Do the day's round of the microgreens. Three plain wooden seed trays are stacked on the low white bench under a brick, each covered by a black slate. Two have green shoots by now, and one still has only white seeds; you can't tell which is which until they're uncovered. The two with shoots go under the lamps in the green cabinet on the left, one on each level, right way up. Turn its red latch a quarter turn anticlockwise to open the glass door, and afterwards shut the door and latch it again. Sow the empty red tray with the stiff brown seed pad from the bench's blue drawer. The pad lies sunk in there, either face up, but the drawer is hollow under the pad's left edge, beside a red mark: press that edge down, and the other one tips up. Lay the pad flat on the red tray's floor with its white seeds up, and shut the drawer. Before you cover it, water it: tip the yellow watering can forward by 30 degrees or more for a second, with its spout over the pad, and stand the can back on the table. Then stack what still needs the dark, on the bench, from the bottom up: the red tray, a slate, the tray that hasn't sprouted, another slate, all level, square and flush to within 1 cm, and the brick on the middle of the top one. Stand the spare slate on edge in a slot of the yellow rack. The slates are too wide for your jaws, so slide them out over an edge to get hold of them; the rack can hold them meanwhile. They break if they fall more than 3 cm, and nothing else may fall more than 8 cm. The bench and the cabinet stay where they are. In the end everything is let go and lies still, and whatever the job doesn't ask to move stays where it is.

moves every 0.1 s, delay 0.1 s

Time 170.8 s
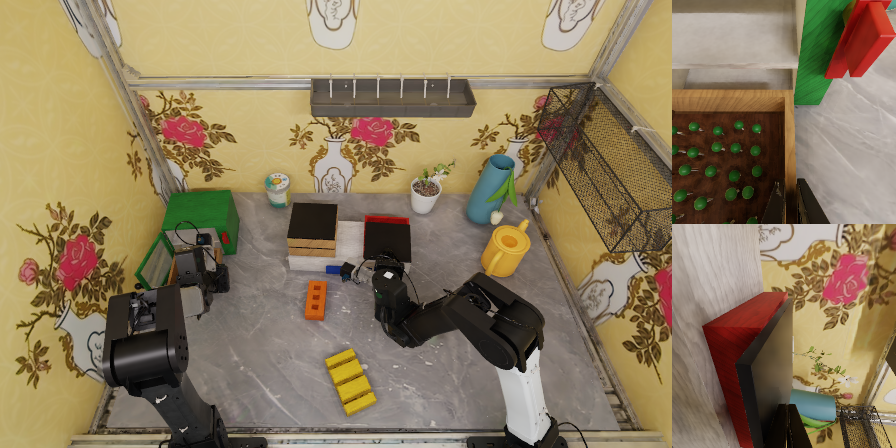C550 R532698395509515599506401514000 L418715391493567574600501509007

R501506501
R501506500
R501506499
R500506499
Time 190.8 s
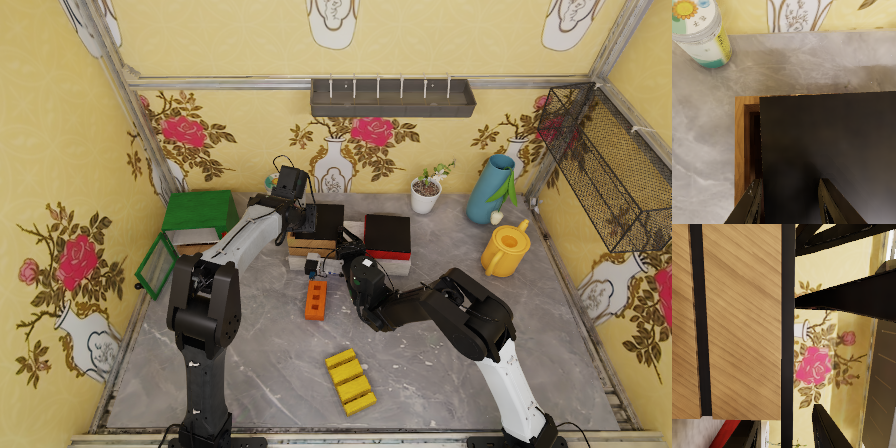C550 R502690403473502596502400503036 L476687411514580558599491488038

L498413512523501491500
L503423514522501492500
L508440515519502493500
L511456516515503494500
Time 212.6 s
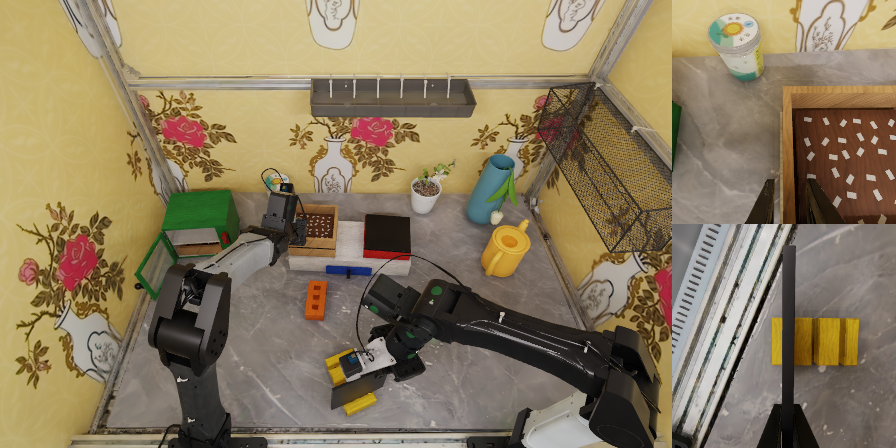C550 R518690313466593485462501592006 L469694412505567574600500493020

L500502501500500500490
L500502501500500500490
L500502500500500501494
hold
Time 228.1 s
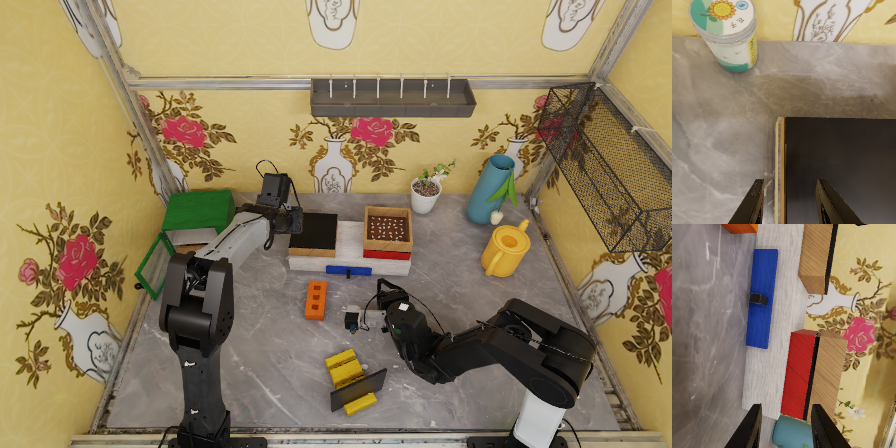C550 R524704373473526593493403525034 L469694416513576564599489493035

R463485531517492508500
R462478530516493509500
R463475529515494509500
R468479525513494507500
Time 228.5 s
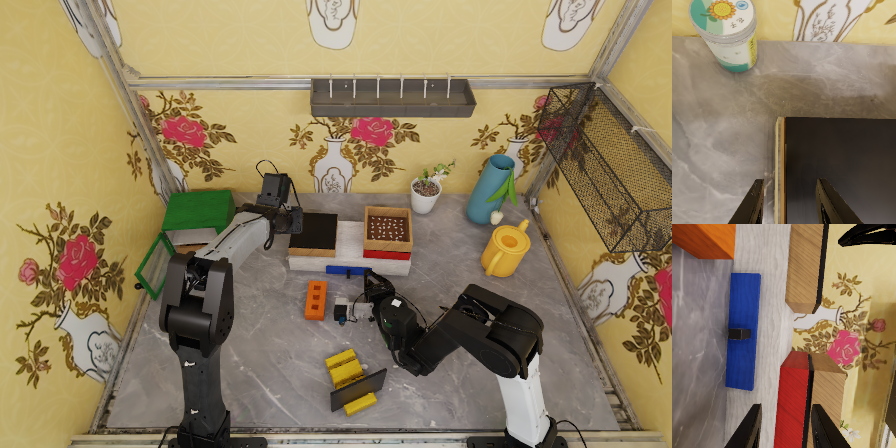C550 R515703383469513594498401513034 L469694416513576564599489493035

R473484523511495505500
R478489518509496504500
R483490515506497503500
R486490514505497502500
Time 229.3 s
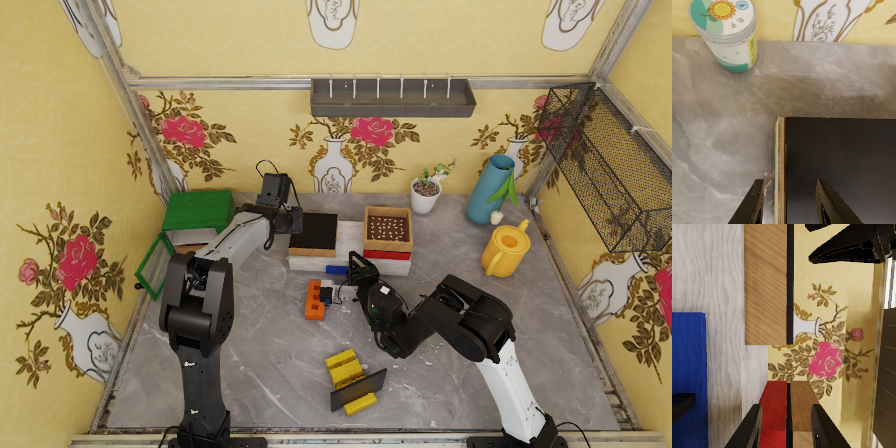C550 R509700392467503594502400504034 L469694416513576564599489493035

R489497509501497500500
R490499508
R492501506
R493502504
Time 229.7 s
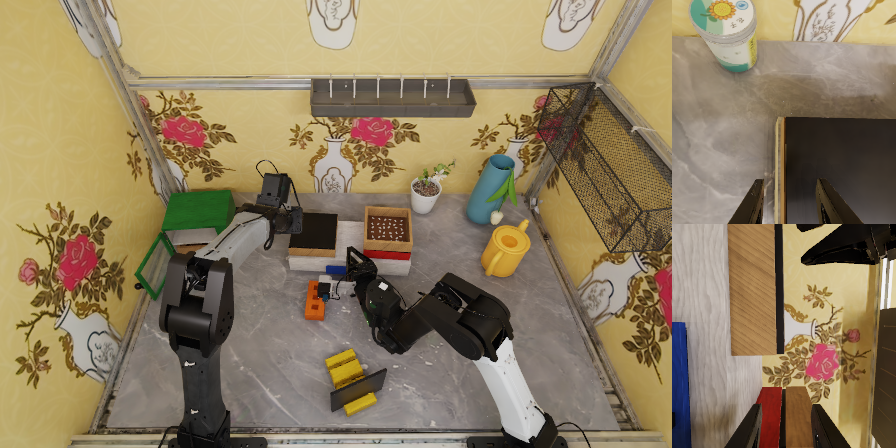C550 R507699394466501594503400502034 L469694416513576564599489493035

R493502502500498498500
R493501502
R493501502
R493500502
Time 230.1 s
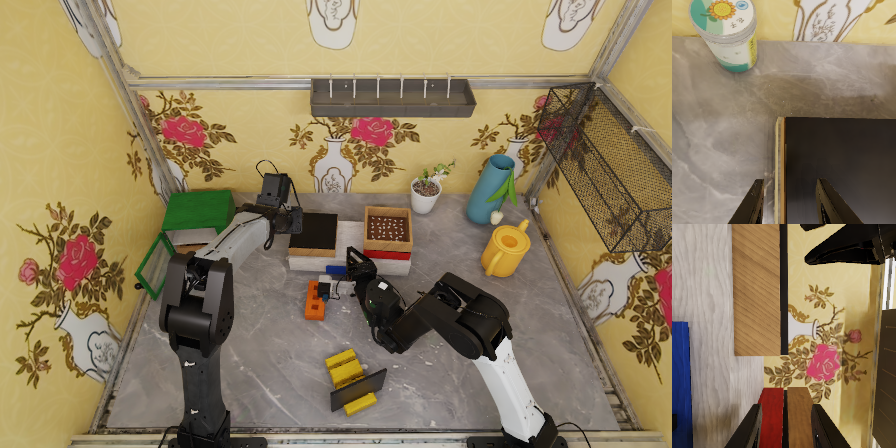C550 R507700394466501594502400502034 L469694416513576564599489493035

R494499501
R496501500
R498503499
R498502499
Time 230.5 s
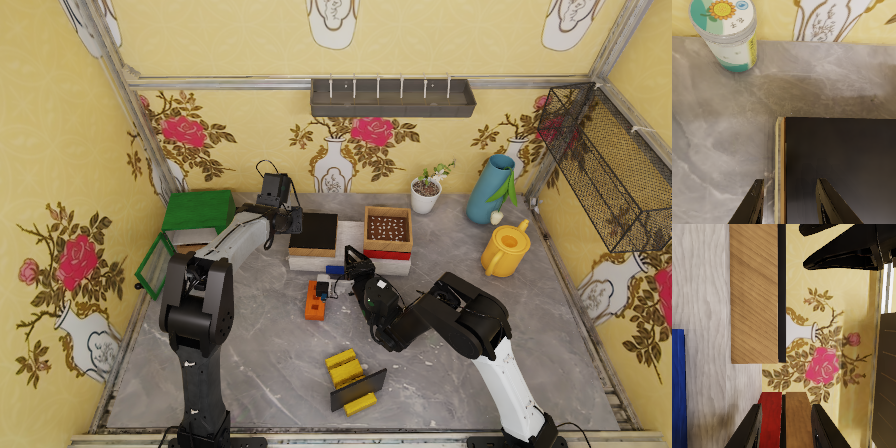C550 R506700395465501594502400502034 L469694416513576564599489493035

hold
hold
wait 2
R498500506499499500500 L505508498499501500500
R496500510 L508514497498502500500
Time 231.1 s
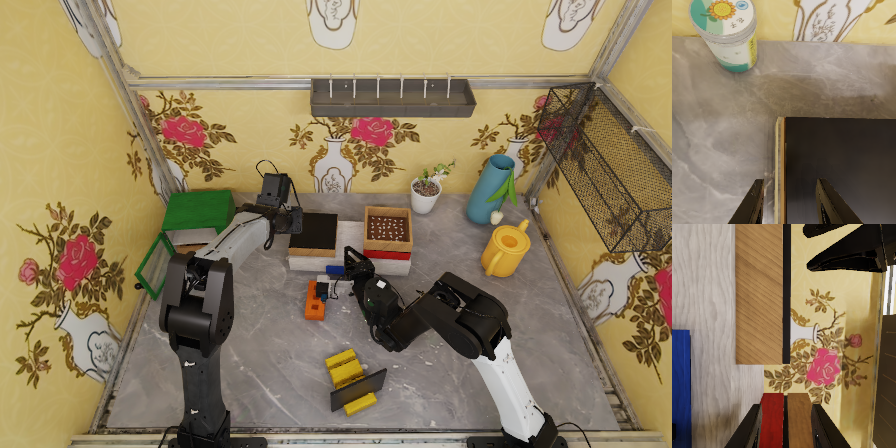C550 R505700395464502593501400502034 L469694416513576564599489493035

R495501510 L510517496498502500500
R497503512 L509521496496502501500
R498505511 L507525496495501501500
R497505511498499499500 L507528495494501501500
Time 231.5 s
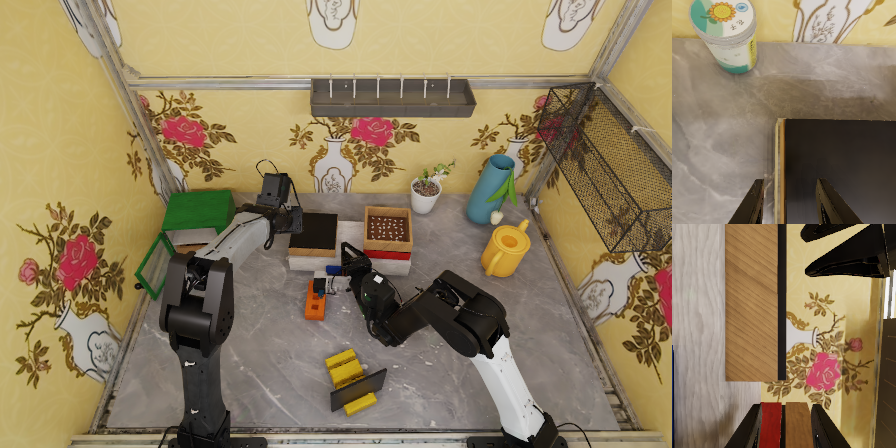C550 R504700399464502593501400502034 L469695417513576563599489493035

R499503507 L507523495495501501500
R499502507 L507517495497501501500
R499501507 L507513495
R498500509500500501500 L507513495
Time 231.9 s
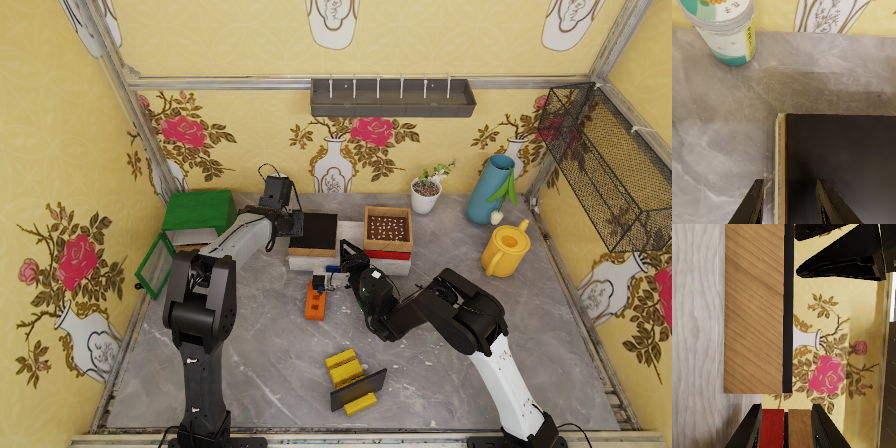C550 R503700401463503593501400503034 L469698417512578562599489493035

R498500509 L506513495
R500502507 L506513495
R501502504 L505513495
R502501502 L503511497
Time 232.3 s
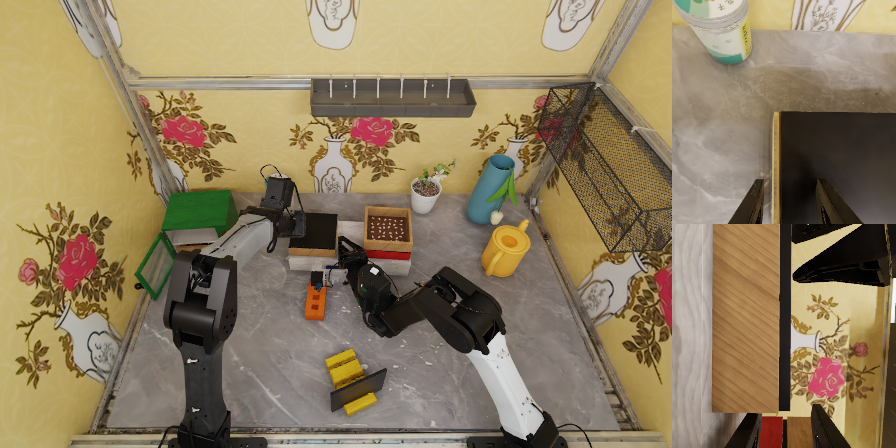C550 R502700403463502593501400503034 L471699416513578561599489492035

L500507499
L499507498
L499507497
L499507497
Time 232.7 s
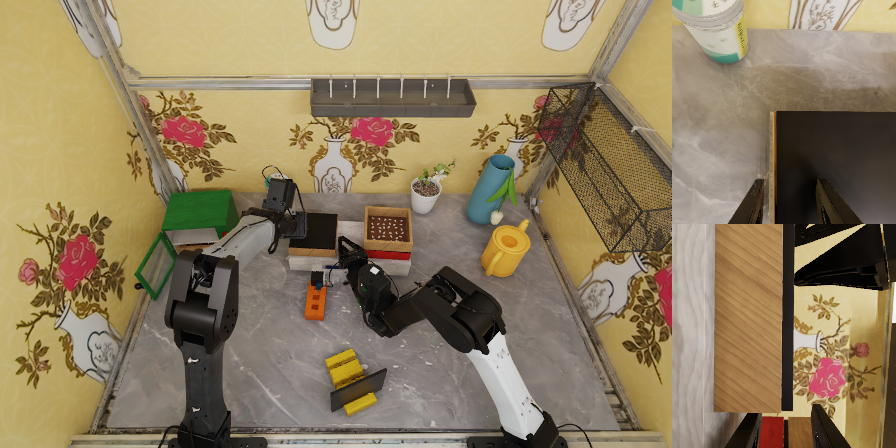C550 R502700403463502593501400503034 L471699416513577562599489492035

L499507496
L499507496
L499506496
L498506496
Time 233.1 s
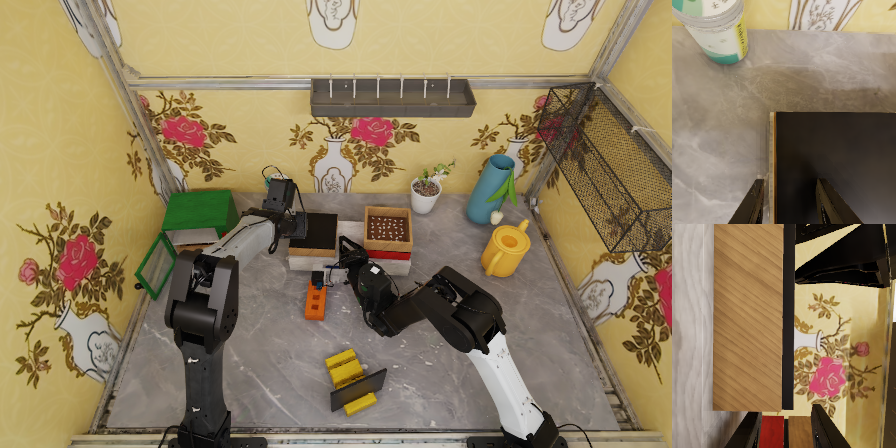C550 R502700403463502593501400503034 L471699416513577562599489492035

L498506496
L499506496
L498506496
L499506496
L499506496
L505506496498501501500
L512505496498503500500
L518505496498504500500
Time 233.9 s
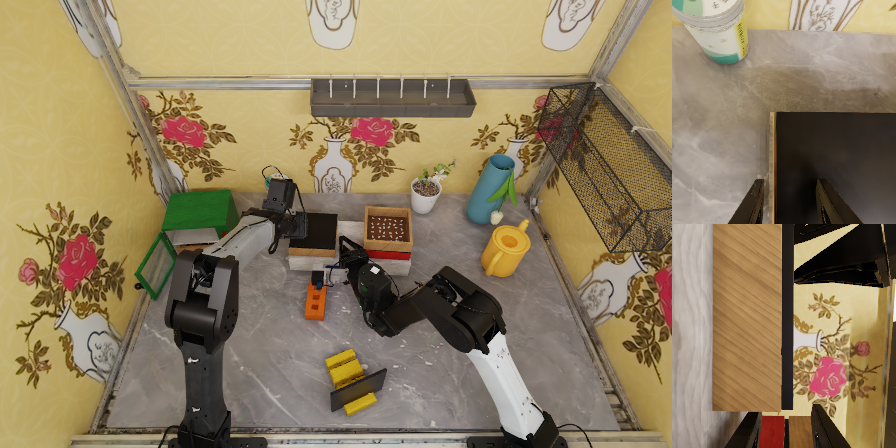C550 R502700403463502593502400503034 L471699417512577563599490492035

L524504496499506500500
L529504496498507499500
L532505495498508499500
L533505495498508498500
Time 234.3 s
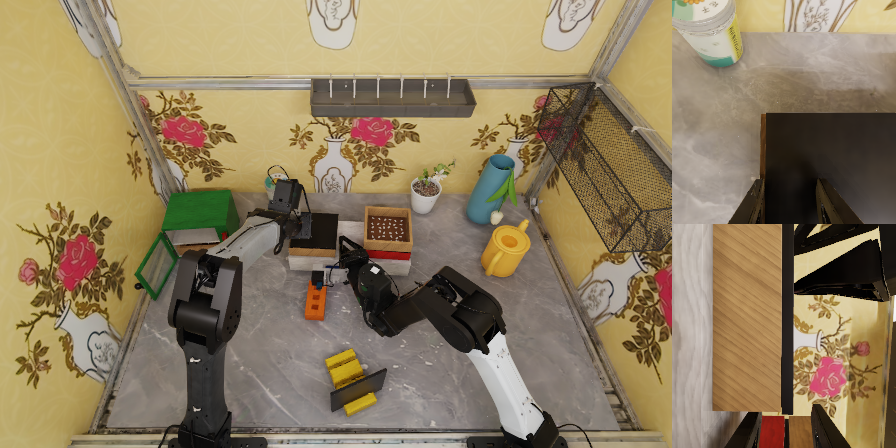C550 R502700403463502593502400503034 L476699417513576563599492490035

L534505494498508498500
L535505493497509498500
L535505493497510497500
L529505493497508497500
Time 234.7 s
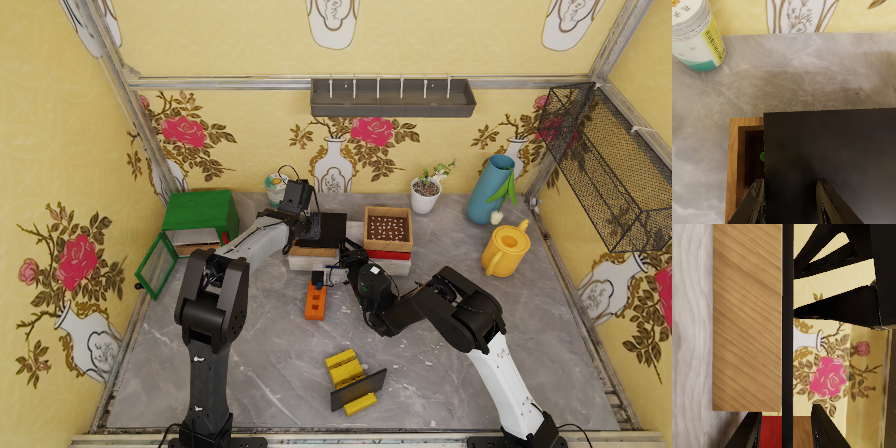C550 R502700403463502593502400503034 L482699416515576564599492487035

L522505493497507497500
L507494494498504497500
L496482496500502496500
L493463496504502495500
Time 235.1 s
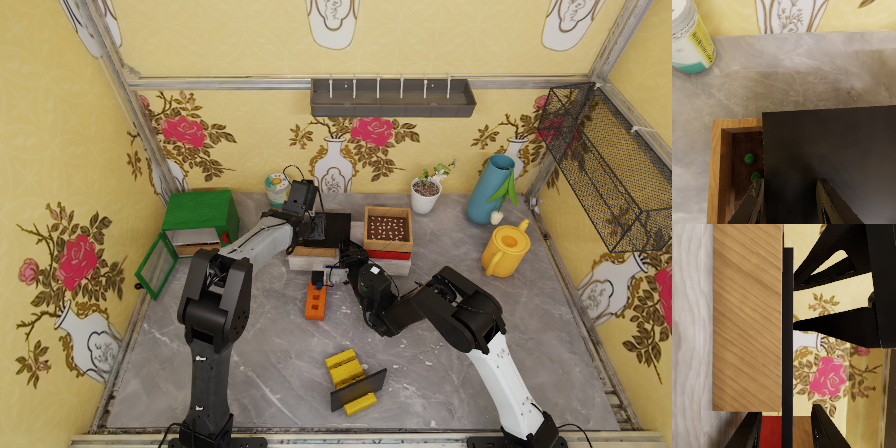C550 R502700403463502593502400503034 L483699416515576564599492486035

L491444496508501494500
L490423497514501493500
L493425503515500494500
L496428510517500493500
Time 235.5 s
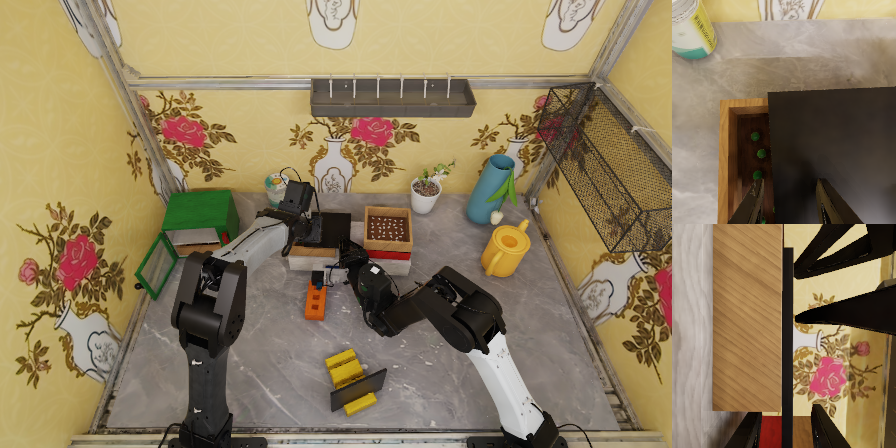C550 R502700403463502593502400503034 L480695412516578561599490486035

L497417513521500493500
L497424514519500493500
L497427514519500493500
L496410515523500492500
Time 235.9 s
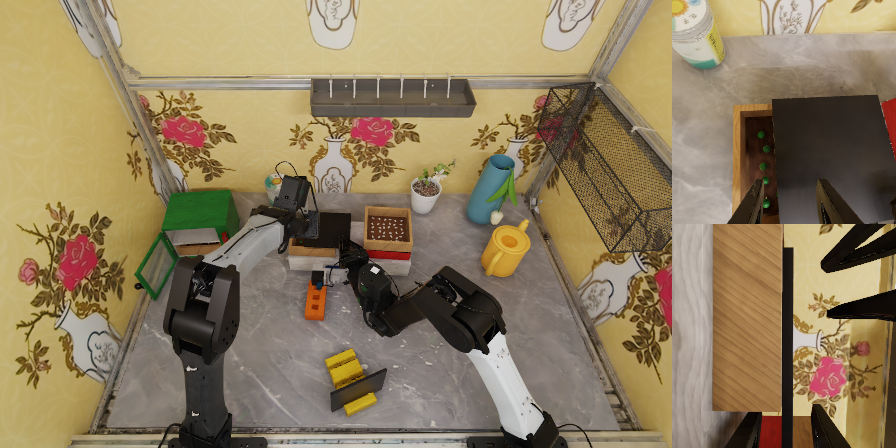C550 R502700403463502593502400503034 L480690411517576563598490486035

L497414515522500492500
L498418515521500493500
L499425515520501493500
L497410514523500493500
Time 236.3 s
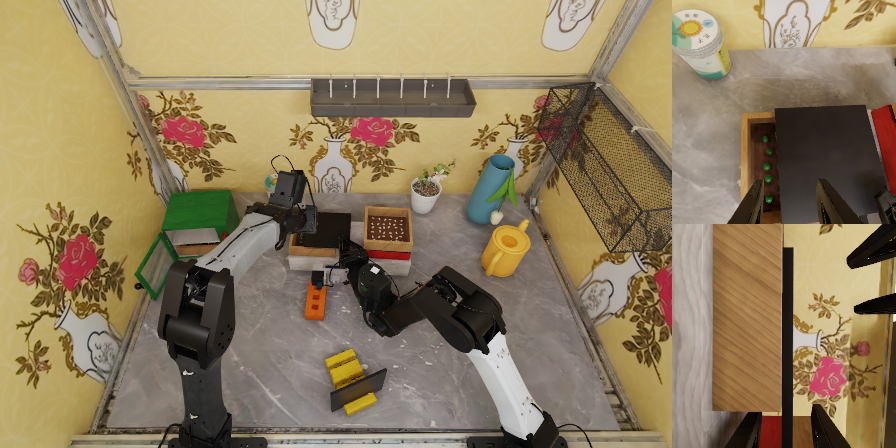C550 R502700403463502593502400503034 L479685412518573566598489486035

L497413513522500493500
L497415514522500493500
L498421513521500493500
L498430512519500494500
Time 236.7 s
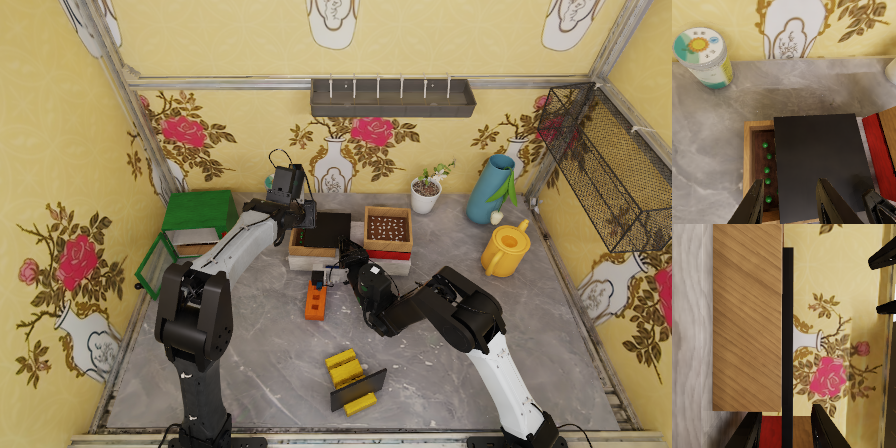C550 R502700403463502593502400503034 L479680412518571568598488486035

L498434512518500494500
L498434512518501494500
L498438510517501495500
L500452507514501496500
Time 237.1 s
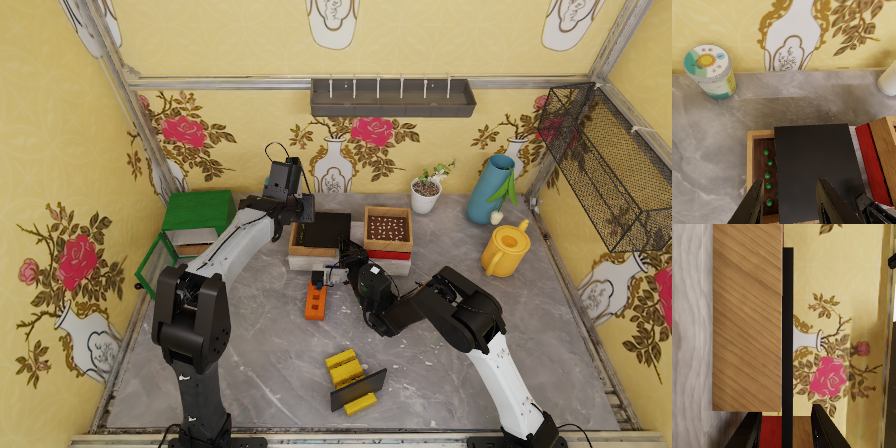C550 R502700403463502593502400503034 L478671414520564574598486486035

L502473505509501498500
L502496503503501500500
L502509502
L501511500
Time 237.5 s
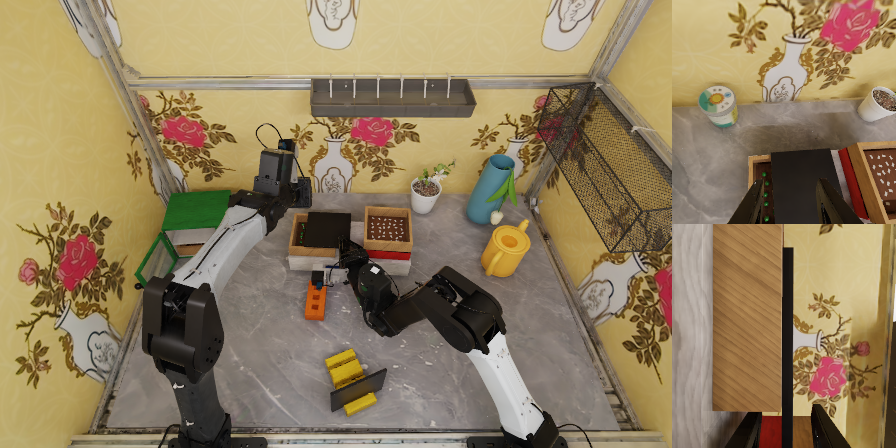C550 R502700403463502593502400503034 L478661415522556580597485483035

L501512500
L501511500
L501511500
L501511500
L501510500
L501508499
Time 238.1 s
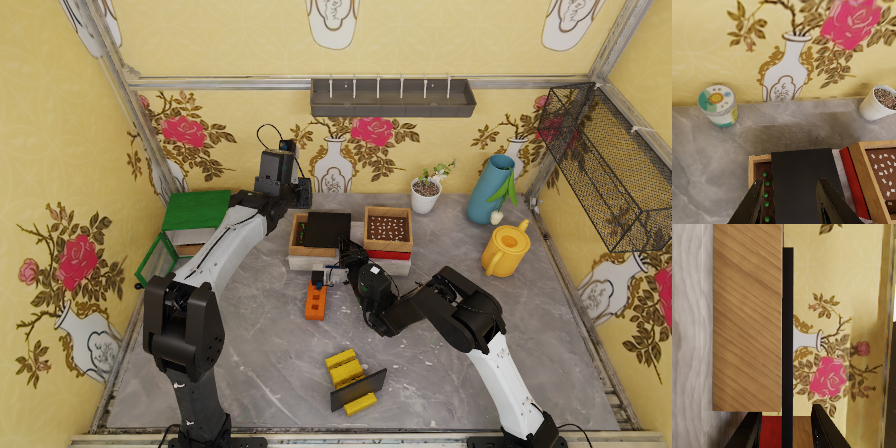C550 R502700403463502593502400503034 L478662416522557579597485483035

L500505499
L500503499
hold
hold
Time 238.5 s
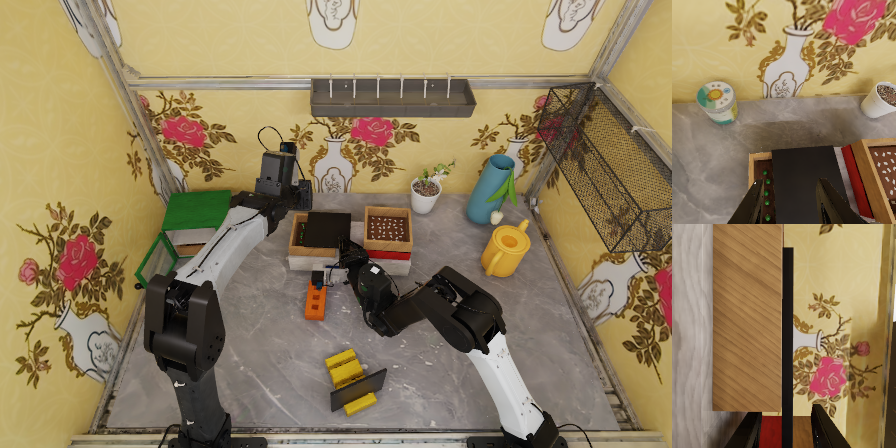C550 R502700403463502593502400503034 L478664416522558579598485483035

R500500500500500500490
R500500500500500500490
R500500500500500500494
hold
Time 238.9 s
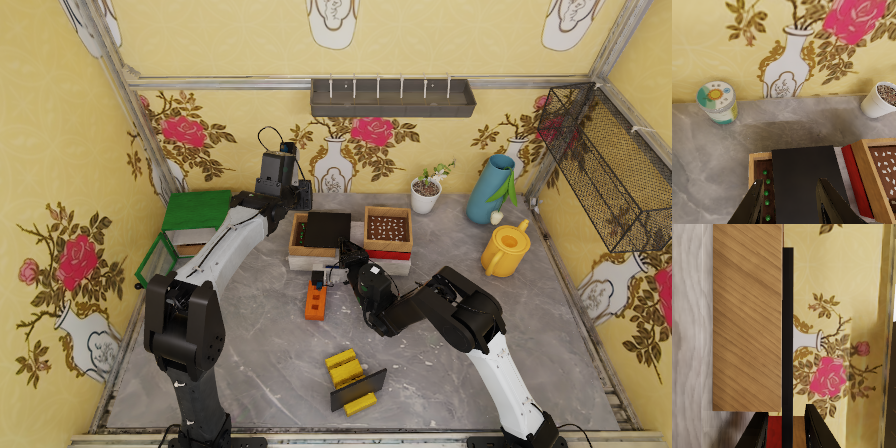C550 R502700403463502593502400503025 L478664415522558579598485483035

hold
hold
R500500500500500500488
R500500500500500500488
R500500500500500500494
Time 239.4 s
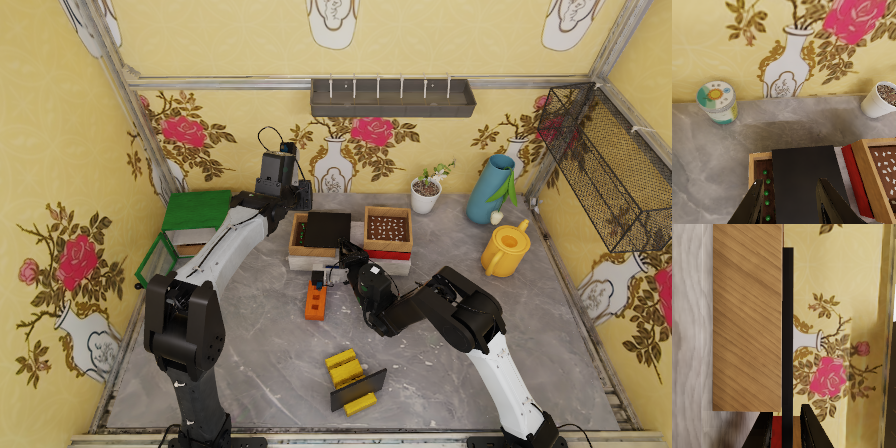C550 R502700403463502593502400503013 L478664415522558579598485483035

hold
hold
hold
R500500500500500500487
R500500500500500500487
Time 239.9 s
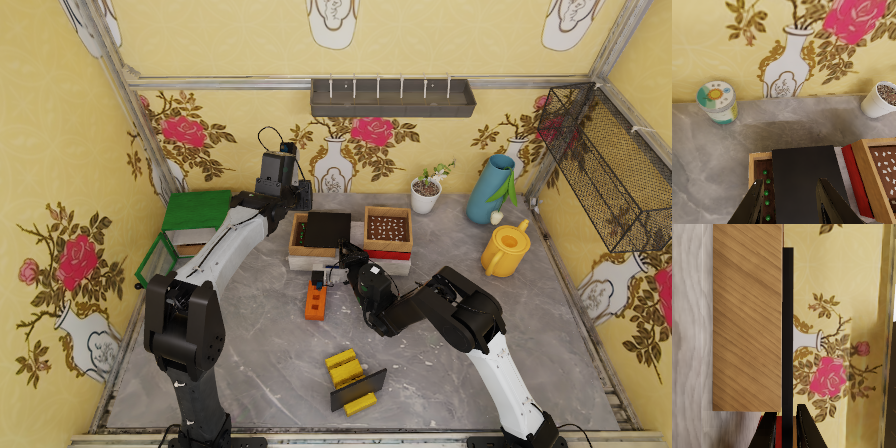C550 R502700403463502593502400503006 L478664415522558579598485483035

R500501500500500500495
R500501500500500500495
R500501500500500500495
R500487499
R500471499
R500465499
R501452499
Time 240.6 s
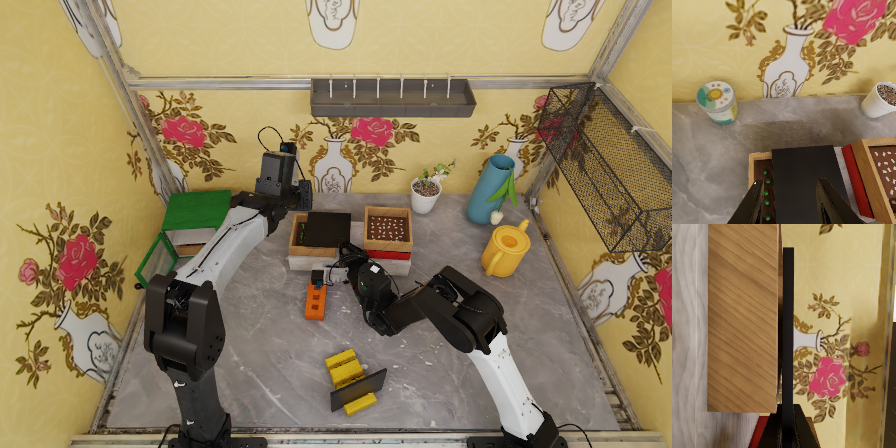C550 R502699404463505593500400505006 L478664415522558579598485483035

R502441499
R502443498503500503495
R509441497504500503495
R516442495503500503495
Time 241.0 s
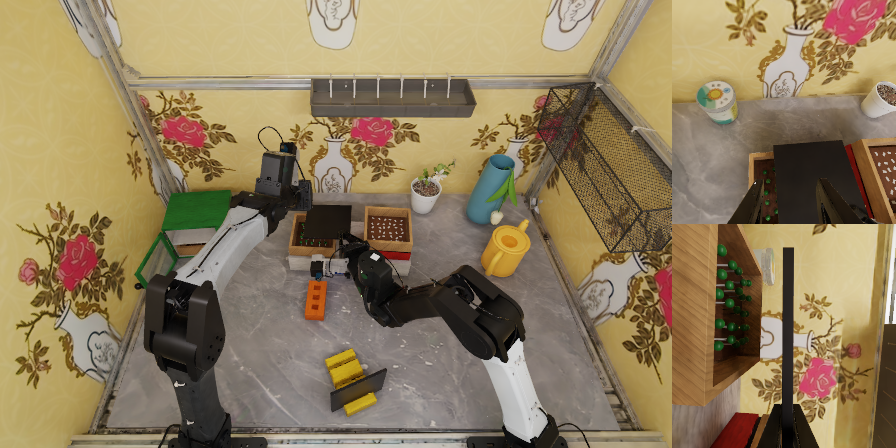C550 R503688403463506593499400506006 L478664415522558579598485483035

R528448492502500503495
R538453489501500503495
R532466490501500503495
R532475489500499503495
